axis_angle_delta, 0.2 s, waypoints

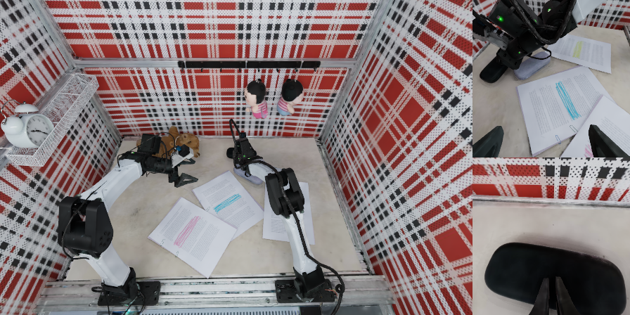R 610 -104 48, 79 6 -61, 8 -100 0, 9. L 386 102 207, 17 -84 -51, -98 -22 3, 88. Camera -112 -52 899, 63 -2 -78, -2 -100 1

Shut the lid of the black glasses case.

right position: -0.6 -0.1 -1.4; rotation: -0.03 1.00 0.01 2.5; gripper: 0.9
left position: 0.0 0.0 0.0; rotation: -0.34 0.79 -0.51 0.1; gripper: 8.8
